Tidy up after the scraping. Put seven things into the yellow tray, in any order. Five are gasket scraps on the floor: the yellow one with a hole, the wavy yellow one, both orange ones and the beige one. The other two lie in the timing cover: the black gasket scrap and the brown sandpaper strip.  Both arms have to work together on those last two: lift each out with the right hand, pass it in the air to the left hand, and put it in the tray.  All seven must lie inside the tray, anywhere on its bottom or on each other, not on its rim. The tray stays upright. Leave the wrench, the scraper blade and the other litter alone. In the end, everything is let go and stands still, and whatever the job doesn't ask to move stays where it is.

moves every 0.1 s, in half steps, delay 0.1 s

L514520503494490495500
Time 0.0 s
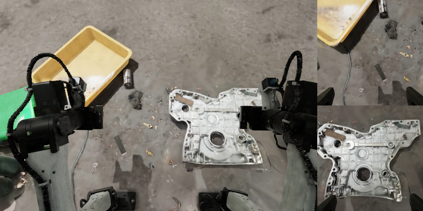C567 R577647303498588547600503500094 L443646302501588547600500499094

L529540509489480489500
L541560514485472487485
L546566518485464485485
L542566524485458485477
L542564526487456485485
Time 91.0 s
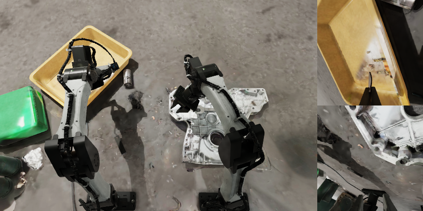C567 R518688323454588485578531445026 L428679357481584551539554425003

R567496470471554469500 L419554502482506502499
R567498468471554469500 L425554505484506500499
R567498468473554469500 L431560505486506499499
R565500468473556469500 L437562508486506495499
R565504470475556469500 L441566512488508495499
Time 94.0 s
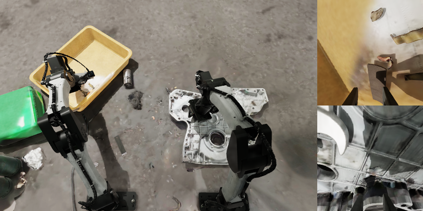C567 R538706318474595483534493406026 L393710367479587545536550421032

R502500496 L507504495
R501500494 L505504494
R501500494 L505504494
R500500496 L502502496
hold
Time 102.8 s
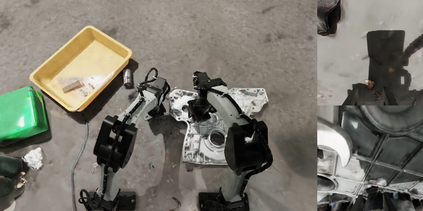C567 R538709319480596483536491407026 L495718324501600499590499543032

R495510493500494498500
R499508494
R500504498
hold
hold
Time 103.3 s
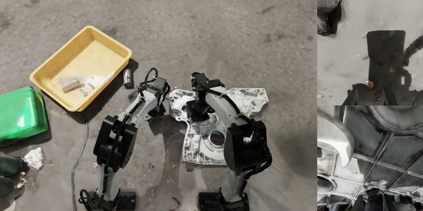C567 R538711318481597483538492408026 L495718324501600499590500543032

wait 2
R496504500 L502504502
R492506499 L504508504
R492512499 L504512502
R494516499 L504512502
R496512500 L504506502
R498506502
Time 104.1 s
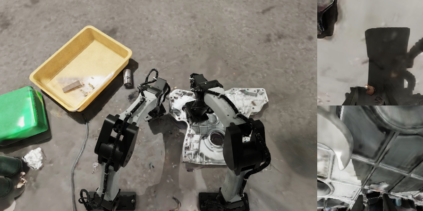C567 R537712318481597483539491409026 L495720324500600498590501543032

hold
R498502502
R498504502
R498502502
R498502502
R498502502
R498502502
hold
R498504502
R498502502
R498504502
R498506502 L500506498
R498510502 L498508498
R498510502 L498508498
R498510502 L500508498
R498510502500502500474 L500508498500500500468
R498510502500502500474 L498508498500500500468
R500508496498502498485 L494508495498498502488
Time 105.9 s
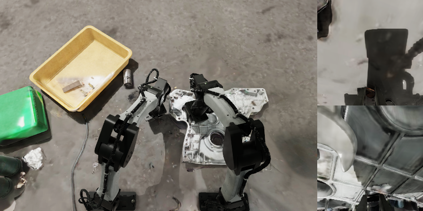C567 R537713318481597484539492408016 L496720325501600500590499543012

R500508496498502498485 L495504493496498502491
R500510496498502498485 L493504493496498502491
R500510496 L495504493496498502491
R500508496 L494504495
R500510496 L494504495
R500510496 L494504495
R500508496 L494504495
R500510496 L494504495
R500510496 L494504495
R500508496 L494504495
R500510496 L494504495
R500510496 L494504495
R500510496 L494504495
R500508496 L494504495
R500508496 L494504495
R500510496 L494504495
R506496501 L486480501500496500491
R514482503 L478456504502494502491
R518462506 L465420509504490502491
R523442508 L452386516508488503491
R520420506 L439356526512484503491
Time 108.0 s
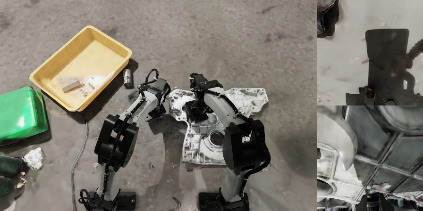C567 R537711319481597484539493408016 L494719324499600498590501544011

R520434500 L452368524514488501491
R519430490 L450364519514488501491
R517428486 L443378513512490501491
R515416489 L432380518512490501491
R513430491 L420386522514488501491
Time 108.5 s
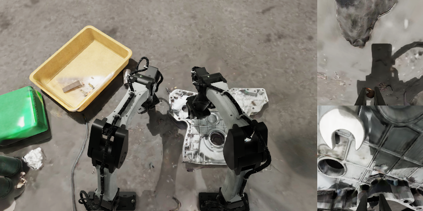C567 R537702321482597484539492408016 L486704330498600503586500552011

R515450487 L419390524514492501491
R515464485 L418402522514494501491
R515466489 L416412522514496501491
R513468493 L413424524514496503491
R513468495 L413430526514496503491
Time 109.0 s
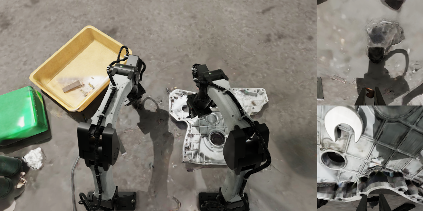C567 R537699320482597482539491409016 L471695336497600507580499560011

R510470497 L413438530516496502491
R508476497 L413450530514496501491
R504482496 L413460532512496503491
R502486498 L416464538514498503491
R500490500 L418470538512498503491
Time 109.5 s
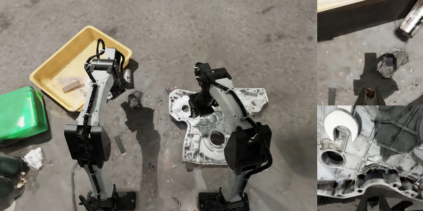C567 R539696319482597482539490409016 L455690342495599513576495565011

R500496502 L416474538512498503491
L414474542514496501491
L414472540514496501491
L416474542514496501491
L418476542514498501491
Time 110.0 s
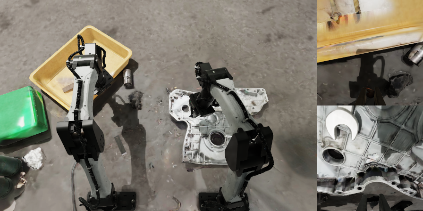C567 R539695319482597482539491408016 L438691349493598516572494570011

L420482541514498499491
L420486537514498499491
L422492537514498499491
L424496539514498499491
L432508540516498498491
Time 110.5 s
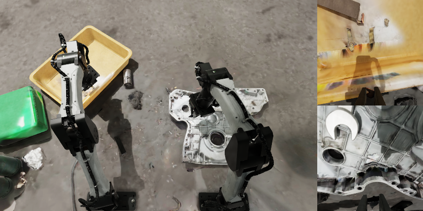C567 R539695319482597482539491408016 L424693355490598519568493573011

L438518538518498498491
L446528537518498498491
L454536538518498498491
L469528535516502498491
L475526532514504497491
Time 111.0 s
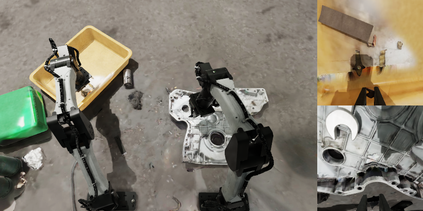C567 R539695319482597482539491408016 L411703359489597521563491577011

L479516530516504500491
L479514526514504499491
L482512524514504499491
L482500524514504499491
L484498523512504499491
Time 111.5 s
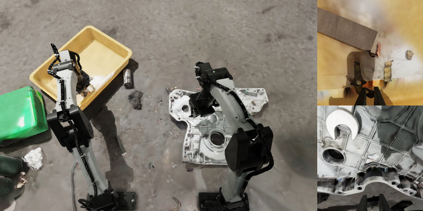C567 R539695319482597483539491408016 L409711360489597522563490577011

L486498521512504497491
L486500519510504497491
L486502517510504497491
L486502517510504499491
L489498515510504499491
